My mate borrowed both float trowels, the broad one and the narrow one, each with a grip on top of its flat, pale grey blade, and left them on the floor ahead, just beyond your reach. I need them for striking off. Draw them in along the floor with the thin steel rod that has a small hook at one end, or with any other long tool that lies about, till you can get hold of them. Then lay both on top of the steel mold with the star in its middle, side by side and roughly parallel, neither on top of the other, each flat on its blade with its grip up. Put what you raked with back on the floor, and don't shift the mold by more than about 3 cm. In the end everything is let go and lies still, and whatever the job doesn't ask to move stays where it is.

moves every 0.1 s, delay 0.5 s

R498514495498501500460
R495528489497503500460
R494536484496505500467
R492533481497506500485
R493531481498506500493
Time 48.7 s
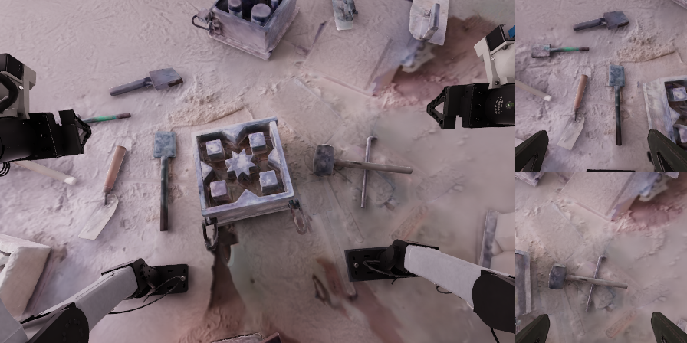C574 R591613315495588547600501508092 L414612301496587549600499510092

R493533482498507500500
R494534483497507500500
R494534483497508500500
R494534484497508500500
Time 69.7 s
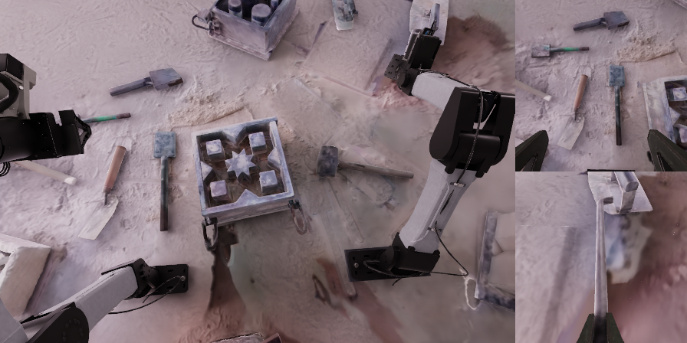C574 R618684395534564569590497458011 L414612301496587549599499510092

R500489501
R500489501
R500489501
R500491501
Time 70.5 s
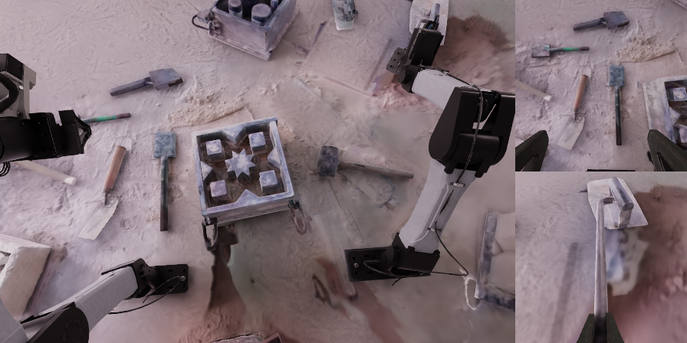C574 R618679397536560571590498456011 L414612301496587549599499510092

R500502500
hold
hold
R500503499
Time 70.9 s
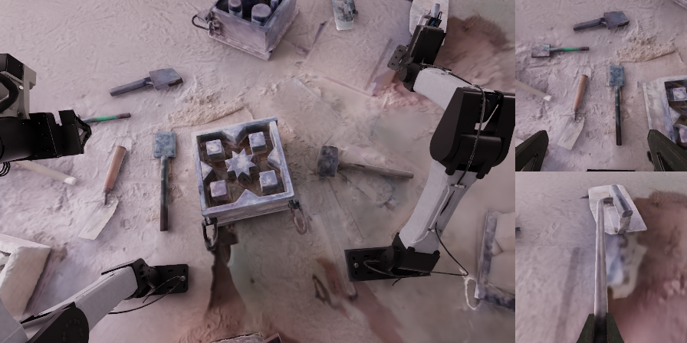C574 R618677397537559572590498456011 L414612301496587549599499510092

R500503499
R500503499
R500503499
R501516502
R502526505
R502535506499499501490
R502539502497499501490
R501545499495499501490
R501543500495499501490
R501541500496499501490
R502539500496499501490
R502536500496499501490
R501533500496499501490
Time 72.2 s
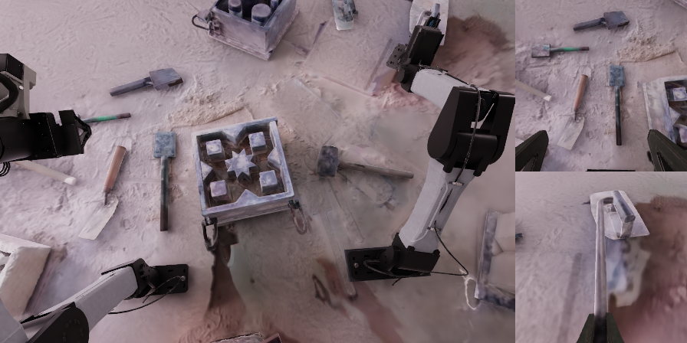C574 R618679400537556574590500456011 L414612301496587549599499510092

R501532500497499501490
R501533500497499501490
R501533499496499501490
R501531498496499501490
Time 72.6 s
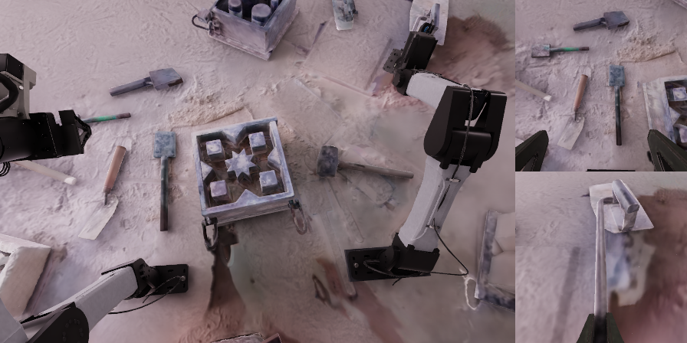C574 R618684401537557574590499456011 L414612301496587549599499510092

R501528497496499501490
R501525497497499501490
R501525497497498501490
R501525497496498501490
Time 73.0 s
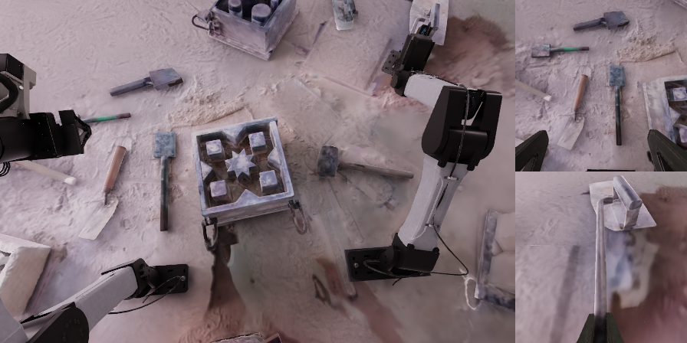C574 R618687402537556574590499456011 L414612301496587549599499510092

R500526496496498501490
R499523497496498501490
R499515498
R500506499
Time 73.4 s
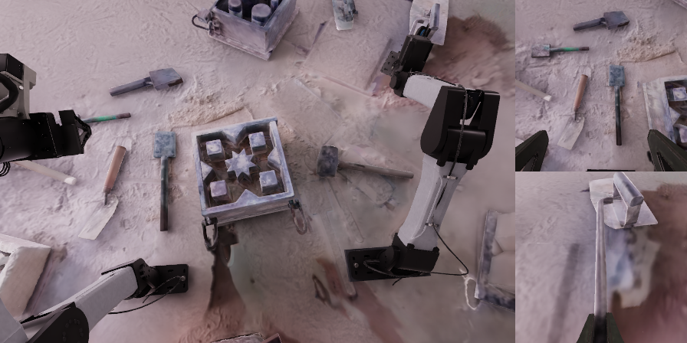C574 R618687402537556574590500456011 L414612301496587549599499510092

hold
hold
R502499499
R502499499
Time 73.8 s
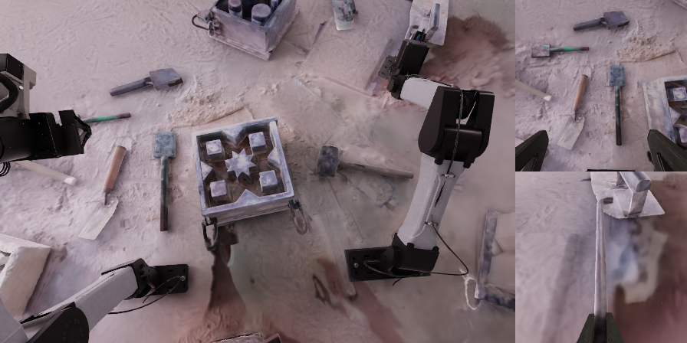C574 R617694401535559573590499457011 L414612301496587549599499510092

hold
hold
hold
hold
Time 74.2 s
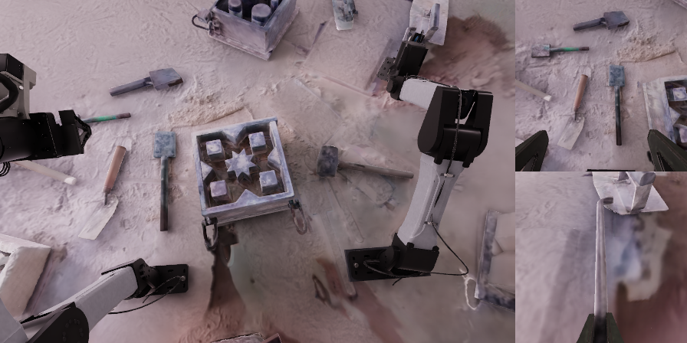C574 R617694401534559573591499458011 L414612301496587549599499510092

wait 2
R510500497500502500490
R518500495500504500490
R524500494500505500490
R527500493500505500490
R524500492500505500490
R521499491500505500490
R512498486499503500490
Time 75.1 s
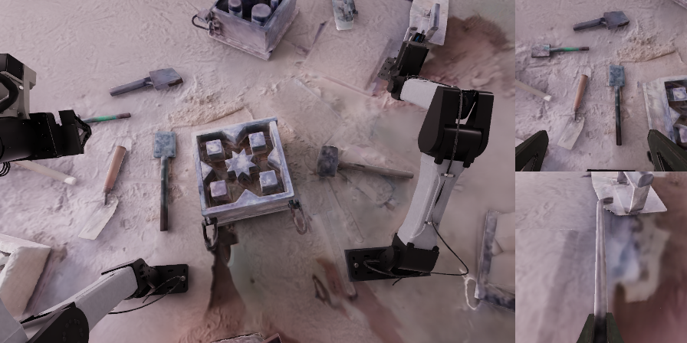C574 R619694401535559573590499457011 L414612301496587549599499510092

R506496480
R504493469
R504483463500501499490
R506482457500500499490
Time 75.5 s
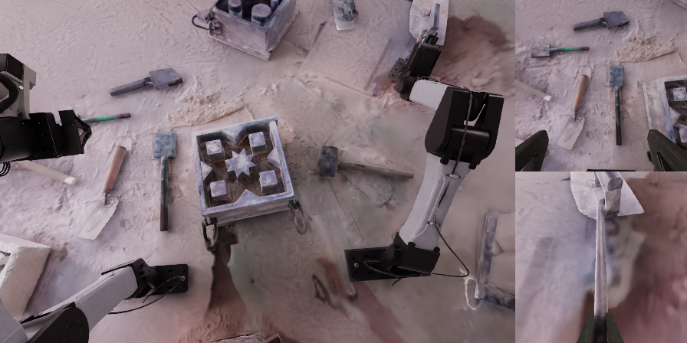C574 R628693399539559571588500452011 L414612301496587549599499510092

R507485454499498500490
R506486460499497500490
R504486461500496500490
R501487459500495500490
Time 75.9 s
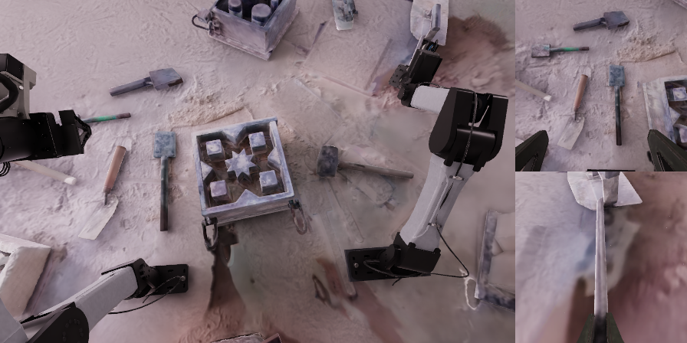C574 R627695392538559571589499454011 L414612301496587549599499510092

R500488461500495500490
R497489460499496500490
R494491459499497500490
R492492461
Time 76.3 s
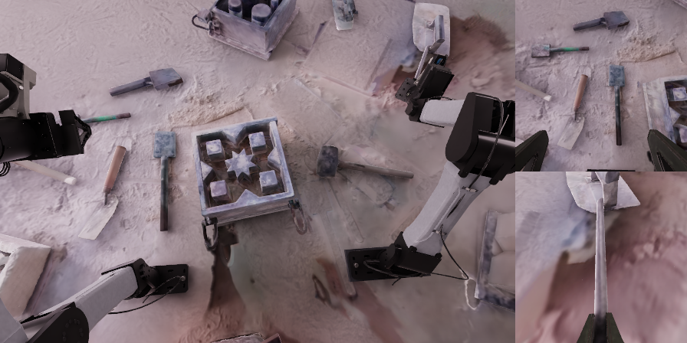C574 R630693378535560572590500456011 L414612301496587549599499510092

R491494460
R491496458
R491497460
R492498459
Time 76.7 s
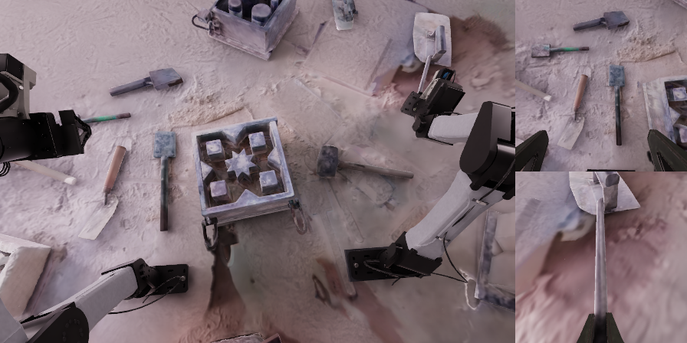C574 R629691365532561573592499460011 L414612301496587549599499510092

R491498456
R492499460
R492500462
R492501464
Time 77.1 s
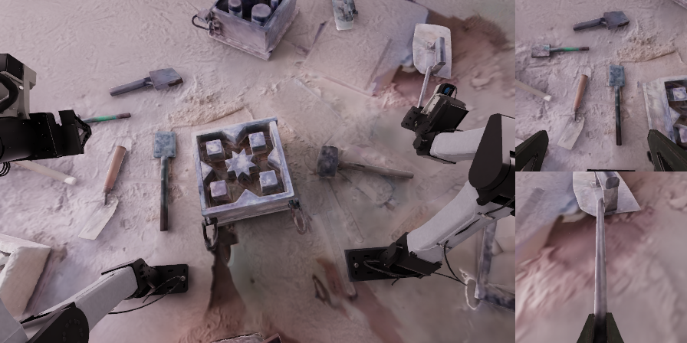C574 R627690353532560573592499461011 L414612301496587549599499510092

R491502475499499501490
R490502488
R482502500499496501490
R472502506499493501490
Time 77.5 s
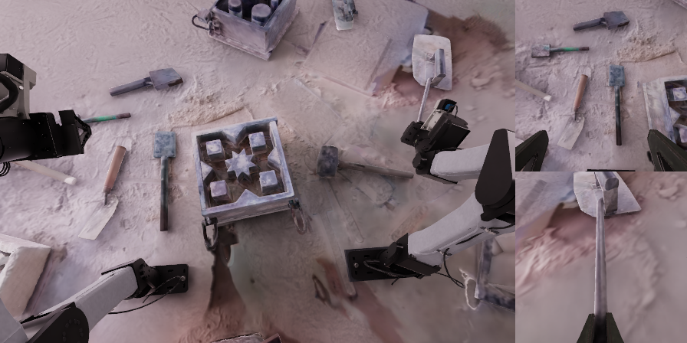C574 R624690341531560574592499461011 L414612301496587549599499510092

R464496513499491501490
R460491519499491501490
R473489517500494500490
R475471529504496499490
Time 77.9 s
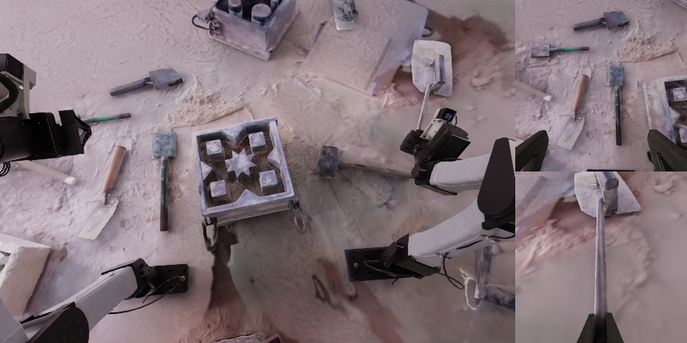C574 R623689337531560574592499462011 L414612301496587549599499510092

R473461536505497499490
R468458541506497500490
R470461542508498502490
R474468536506499503490
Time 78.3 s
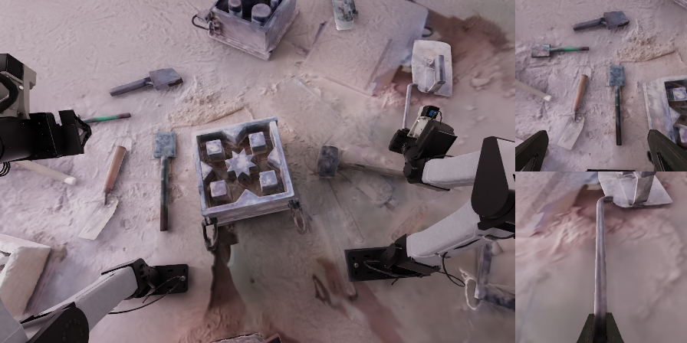C574 R612691340522563574596499473011 L414612301496587549599499510092

R474477535504500504490
R472485536503500505490
R470491537503500506490
R478499524500501505490
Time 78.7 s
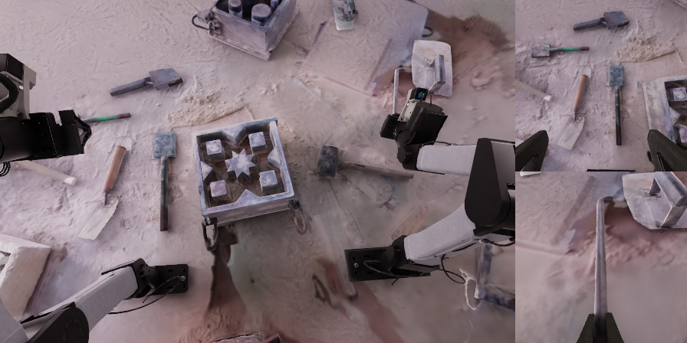C574 R603683352518562577598499478011 L414612301496587549599499510092

R478500524500501505490
R476498528500501505490
R471496535501500506490
R476496526501500505490
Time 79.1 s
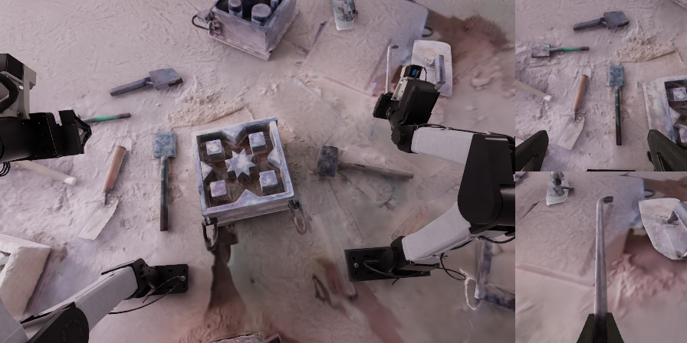C574 R595676364514558580598503481011 L414612301496587549599499510092

R476496526501500505490
R474498529501500506490
R468497535501499506490
R473498525501499505490
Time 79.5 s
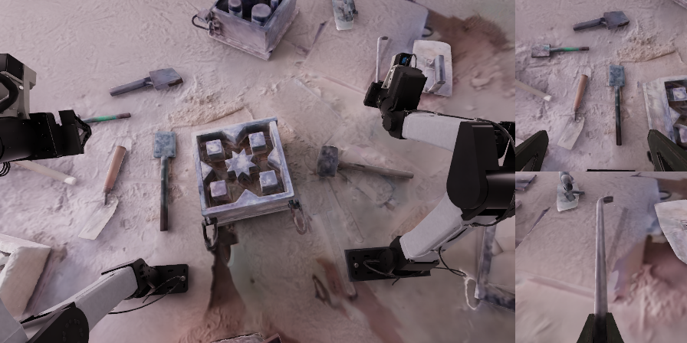C574 R588676372510559580598507482011 L414612301496587549599499510092

R474497525501499505490
R473497529500499506490
R469497533500499506490
R471497525501498506490
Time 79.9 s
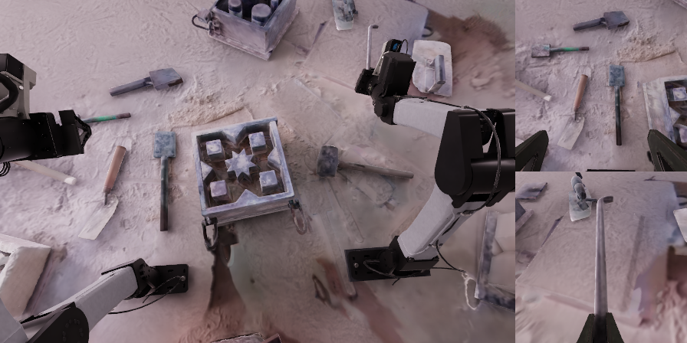C574 R582675382507558581598511484011 L414612301496587549599499510092

R473498521501498506490
R476499518500498505490
R477500518500499505490
R478500514500499504490
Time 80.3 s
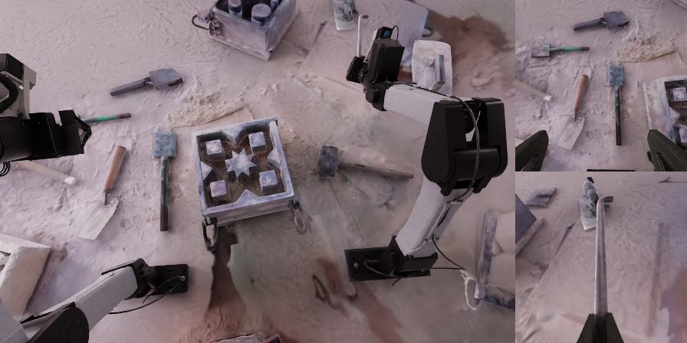C574 R576674392504558581598515485011 L414612301496587549599499510092

R479500512500498504490
R481500510499498504490
R482501509499499504490
R482501508499499503490
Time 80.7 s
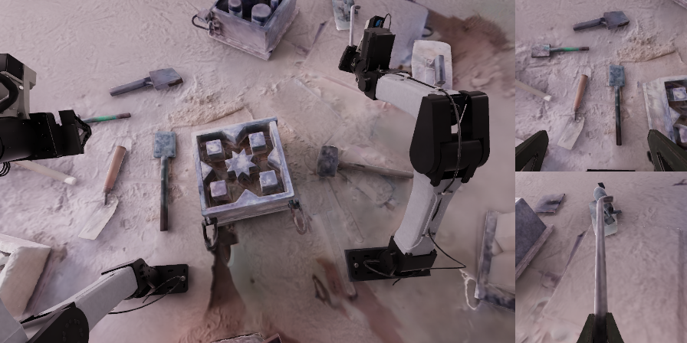C574 R571673398501557582597518486011 L414612301496587549599499510092

R482501507500498503490
R482501507500498503490
R484501506499498503490
R485501504499499503490
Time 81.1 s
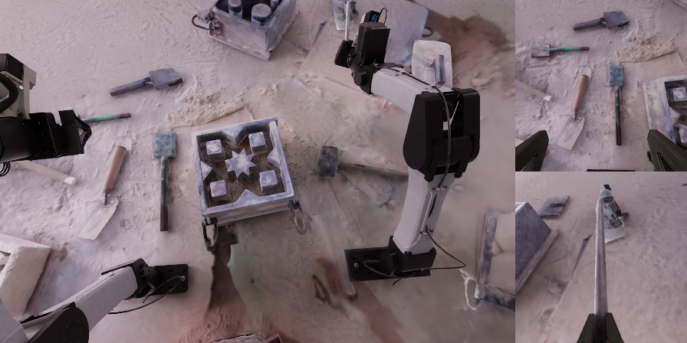C574 R569673402500556583597520486011 L414612301496587549599499510092

R486501502
R487502501
R487502500
R487502500
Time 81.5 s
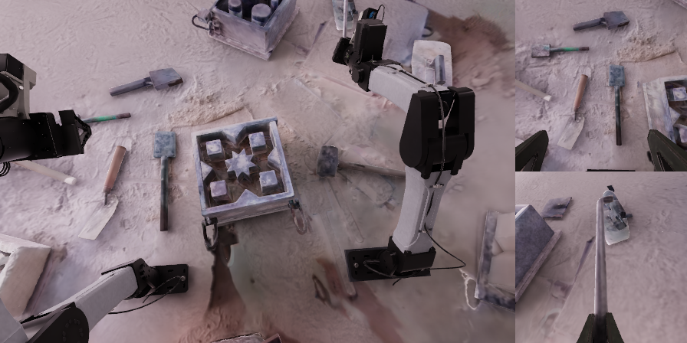C574 R567673404499556583597521487011 L414612301496587549599499510092

R489502500
R493501500
hold
hold
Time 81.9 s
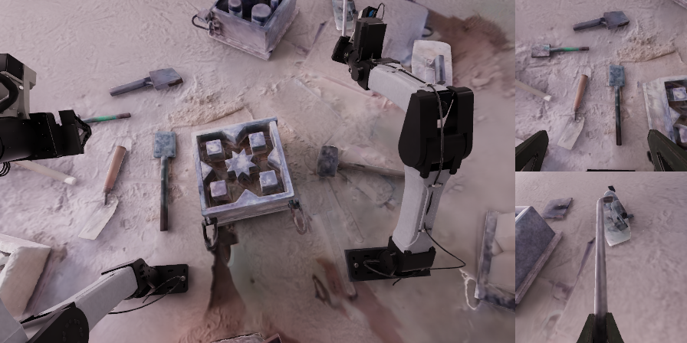C574 R567673404499556583597522487011 L414612301496587549599499510092

hold
hold
R500509508500500501490
R498518515499499502490
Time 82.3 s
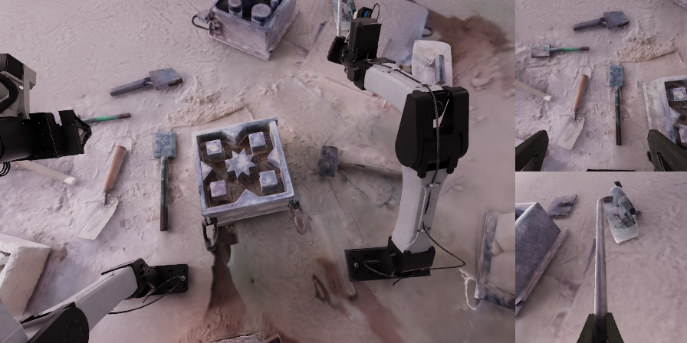C574 R563673404497557582597523488011 L414612301496587549599499510092

R499528511
R500533503
R501528500
R501516500
R502515498
